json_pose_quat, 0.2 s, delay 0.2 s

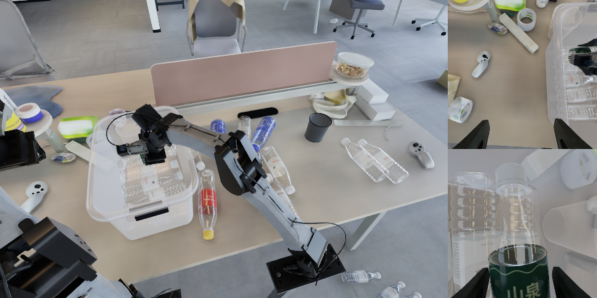R 483 175 93, 40 43 -81, 88 7 47, 69. L 305 387 339, 54 3 -84, 6 -100 1, 70. Camera -115 45 719, 65 -18 -74, -26 -97 0
{"right": {"position": [0.483, 0.175, 0.093], "rotation": [0.018, 0.609, 0.731, 0.307], "gripper": 0.069}, "left": {"position": [0.305, 0.387, 0.339], "rotation": [0.006, -0.959, -0.031, -0.283], "gripper": 0.070}}

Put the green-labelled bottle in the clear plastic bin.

{"right": {"position": [0.427, 0.122, 0.204], "rotation": [-0.029, 0.685, 0.675, 0.273], "gripper": 0.072}, "left": {"rotation": [0.007, -0.958, -0.030, -0.284]}}
